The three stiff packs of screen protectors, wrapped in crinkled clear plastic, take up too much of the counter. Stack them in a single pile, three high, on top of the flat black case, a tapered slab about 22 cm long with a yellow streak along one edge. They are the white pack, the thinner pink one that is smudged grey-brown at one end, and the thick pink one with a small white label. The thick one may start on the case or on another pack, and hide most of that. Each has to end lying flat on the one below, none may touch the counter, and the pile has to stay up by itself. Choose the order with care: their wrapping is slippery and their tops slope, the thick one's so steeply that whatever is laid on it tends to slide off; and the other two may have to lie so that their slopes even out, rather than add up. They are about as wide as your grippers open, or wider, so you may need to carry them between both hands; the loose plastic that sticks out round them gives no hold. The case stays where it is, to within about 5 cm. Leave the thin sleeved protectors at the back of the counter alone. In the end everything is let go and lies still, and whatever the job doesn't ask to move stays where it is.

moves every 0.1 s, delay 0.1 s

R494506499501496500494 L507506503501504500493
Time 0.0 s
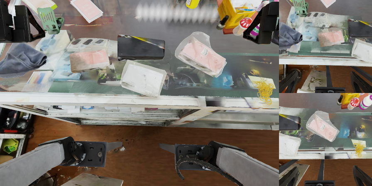C572 R569567305501589545600499500093 L432567306501589546600499501093

R488511497502492499494 L513512506501507501493
R479518495503487499483 L523520509502512501481
R471517494506482498487 L529522511504516501485
R473512496508483499493 L526516511506515501492
R473512498508482499487 L527515513508516501485
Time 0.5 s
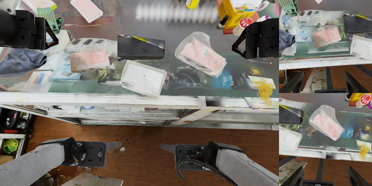C572 R563575302497590544599498511075 L439576308506590543599499489073

R472514500509481500487 L529515516509517501485
R473514500508482500492 L528514514508516500492
R472515499508481501486 L529515516508517500485
R470514500509480501487 L530516517508518500485
R472513499508482501493 L529515515507517499492
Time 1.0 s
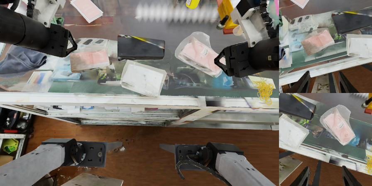C572 R554584300488587547595496532053 L449585312513588545595501470048

R470514499508481501486 L530517515507517499485
R470514499509480502486 L532520517507518499485
R472513499508482502493 L530520516505517499492
R471514498508481502487 L531522517505518498485
R468514499509480503487 L532522518506518498485
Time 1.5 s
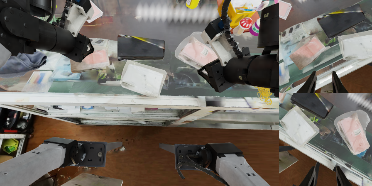C572 R544593297477585547585494552033 L460594316523586545587502451026

R471513498508482503493 L531520515506517498492
R470513498508481504486 L533521515505518498490
R468513499509481504487 L534521516506519497490
R470512498508482504493 L531520515505518497500
R469514497507481504490 L533522514505519497496
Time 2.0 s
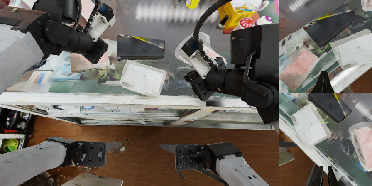C572 R534603295465582545572493569011 L470604321532585542576504435002

R468513498508480505490 L535522515506519497500
R470512498507481505500 L533520513505518497500
R468515497507481505500 L534522512505519497500
R466516497507480506500 L534523513505519496500
R468515497506481506500 L532520512505518496500
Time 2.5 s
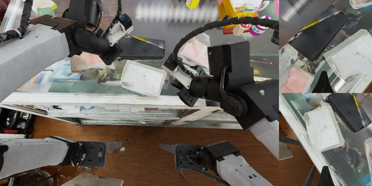C572 R524612293453579540555491583000 L481614326542583537561505421000

R468515497506481506500 L534522511504519496500
R467514498507480507500 L535522512504520496500
R468513496506481507500 L533518512505518496500
R470512496505482507500 L527511512505515495500
R472509497506484507500 L521503510505511495500
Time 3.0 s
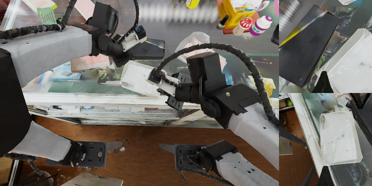C572 R514621291443576530536490593000 L491627329549582528544504410000

R474508497505485506500 L517500510505509495500
R478507497504487506500 L515500508504507496500
R481503498504489505500 L513501505503506497500
R485503497503491505500 L511499503502505497500
R487503496502492504500 L509497503501504497500
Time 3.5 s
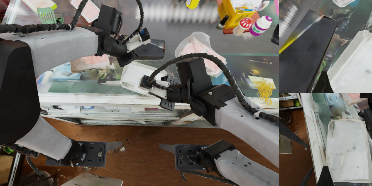C572 R507626290436573525523488596000 L494629331553580528538507408000

R489505496501493504500 L508496502501504497500
R490505496501493504500 L507497502501503498500
R490505495500493504500 L507498502501503498500
R491504495500494503500 L507498502500503498500
R492501495500495503500 L506498501500503498500
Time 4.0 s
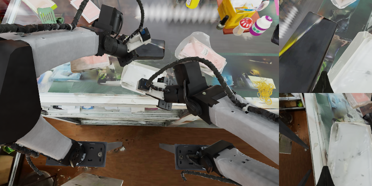C572 R505629290434572522519487597000 L495629332554580528538507408000

R494500495500496503500 L506498501500503498500
R495499495500497503500 L506497501500503498500
R495499495499497502500 L506498501500503498500
R496499495499497502500 L506498501500503498500
R496499495499497502500 L506498501500503498500
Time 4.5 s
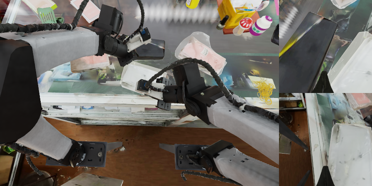C572 R504630290433571522517486597000 L495629332554580528537508408000

R496499495499497502500 L506497501500503498500
R496499495499497502500 L506498500500503498500
R496499495499497502500 L505498500500502498500
R496499495498497502500 L504499499
R496499495498497502500 L504499499
R497499495498498502500 L504499499
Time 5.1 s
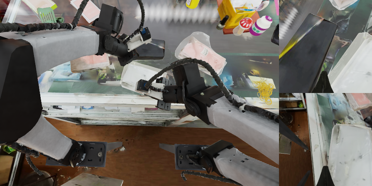C572 R504630290433571522517486598000 L496629332554579528537508407000

R497499496 L504499499
R498499496 L504499499
R498499497 L504499500
R498499497 L503499500
R498499497
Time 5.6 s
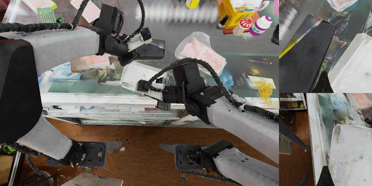C572 R503630290432570521516486598000 L496629332555579527536507407000

R498499497
R498499497
R498500497
R499500498
hold
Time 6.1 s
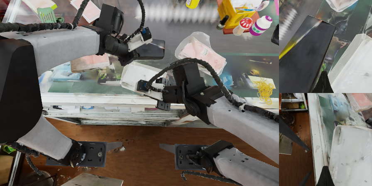C572 R503629289431570520516487598000 L496629332556578527536507407000

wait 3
R497501497499499499500 L499504501499500501500
R495502495497499499500 L498508503
R497511493494500497500 L497517500496500502500
R501519494491501496500 L496524497494500502500
R503525494489502494500 L495527495493500503500
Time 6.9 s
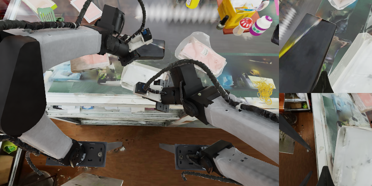C572 R502631287432571516513490599000 L497632332555580525535505406000

R504526494489502494500 L495527494492500503500
R503516497493501496500 L497517496495500502500
R502507500497501498500 L497508497497499501500
R502500509 L496502493
R504498516 L494502489
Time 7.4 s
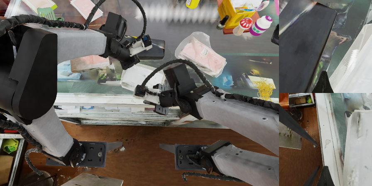C572 R503639284436576508513501599000 L496639331553582520534500406000

R507497515501498499500 L490502485498503500500
R510496512501494500500 L485502481498506501500
R516496507501487500500 L479500472498512501500
R520498506500482499500 L473500465497516502500
R523499507501479499500 L470500459497518502500
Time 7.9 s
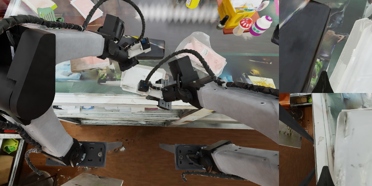C572 R507639289435576505509501600000 L494640329555582517527502404000

R523499504500477499500 L471499456497520502500
R519500499500480500500 L477498459497518501500
R514499496499483500500 L482495464497515500500
R508498492498488500500 L489495472498510500500
R504498492498492500500 L492495478497505499500
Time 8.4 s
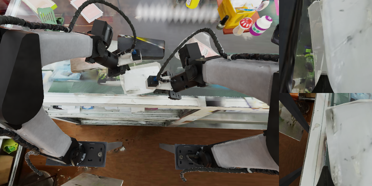C572 R514639294436577494488498599000 L486640320556583506508502400000

R504493486497495501500 L492491489497502499500
R506490482497498501500 L491488498497501500500
R505480488503499502500 L492478502501500499500
R503471495509500503500 L495470504505500498500
R500465502513500503500 L496466501508500497500
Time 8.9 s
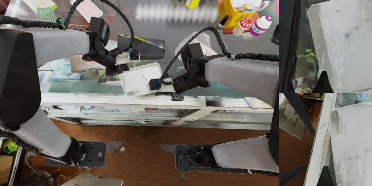C572 R515636292436576493483495598000 L485638320557582505504504400000

R499465505514500504500 L497460501510499497500
R501478505508504503518 L496468496507501495525
R502490506502507503518 L494480489503503495525
R505498511497514505540 L492491479499508493540
R506499517495520507537 L491495471497511491540
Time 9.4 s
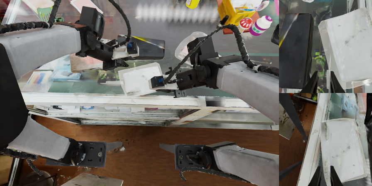C572 R514627296433574506486479597024 L485627323561578513501515401029

R506498521495524509540 L491496465497514489540
R505496523496525509540 L493496464497514488539
R503494519498519508530 L496495469497511490525
R502492519499517507515 L498497475497508492510
R502491519500516506500 L498499480497505494500
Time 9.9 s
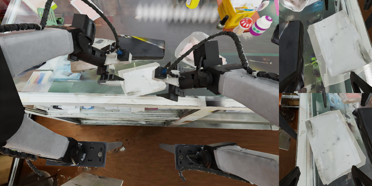C572 R516629301431570519512485598090 L483627316570571504489516402092

R503493517500515506500 L497502481496503496500
R504494515500514505500 L496504482495502497500
R505494513501511504500 L497504483494501498500
R505496512501509503500 L497503485494500498500
R505499511502509502500 L496503485494500498500
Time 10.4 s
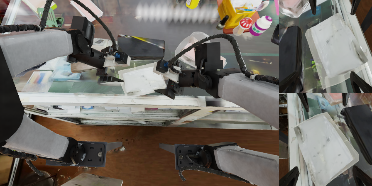C572 R516628305430566527526488596093 L483627315573568502485519403092

R505502510501509502500 L496504485493500499500
R504502508501507501500 L496504486493499499500
R504500508501505500500 L496504485493499499500
R505500507501504499500 L496504486493499499500
R505502505500504499500 L496504486493499499500
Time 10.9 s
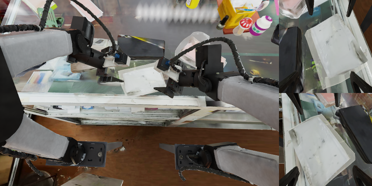C572 R516628307429563531531488594093 L483627315573568502484520403092

R505502504500504498500 L496504486493499499500
R505502504500504498500 L496504486493498499500
R505503503500503498500 L496504486493498499500
R505503503500503498500 L496504486493498499500
R505503503500503498500 L496504487493498499500
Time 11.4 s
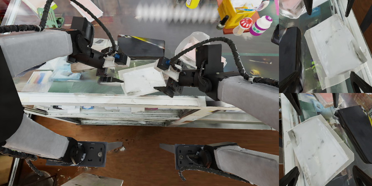C572 R516628307429563532532488594093 L483627314573568502484520403092

R505503503500503498500 L496503488493498499500
R505503503500503498500 L497502489494499500500
R505503503500503498500 L498501491495499500500
R504503502499503498500 L498501491495499500500
R504502501 L498501492495499500500
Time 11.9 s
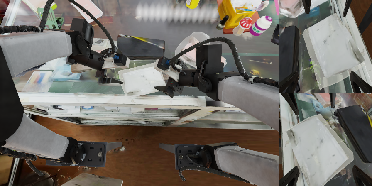C572 R517628308430563533532487594093 L482628313573568501485518403092

R502501501 L498501491495499500500
L498501492495499500500
L498501492495499500500
L498501492496499500500
L498501492496499500500
L498501493496499500500
L498501492496499500500
L498501492496499500500
L498501492496499500500
R501510497497501500500 L498510490492500501500
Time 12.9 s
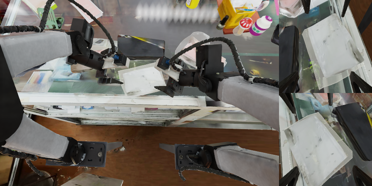C572 R517629308431564534534487593093 L482628313573568501485518403092

R501517494495502500500 L498518488489500502500
R502523492494502500500 L498524487487501502500
R501517494496502500500 L498518490490501502500
R501512498498502500500 L499513492492501502500
R500509500499502501500 L499509495494501502500
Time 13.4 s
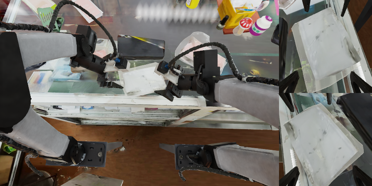C572 R518635305432567530536494593093 L482634310573569493484507402092

R500511499 L499510496495502502500
R500511498498501500500 L499511495494502502500
R500509498 L499510494495502502500
R500508499499501500500 L499509494495502503500
R500510498 L499509495495502503500
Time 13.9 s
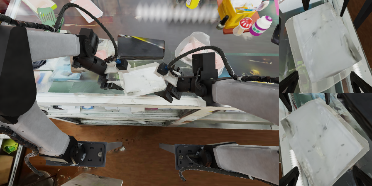C572 R518638305433568530538497593093 L482637309572568489483502401092

R500509498 L499508495495501503500
R500505499 L498506496496501503500
L498504495497501503500
L498503496497501503500
L498503496497501502500
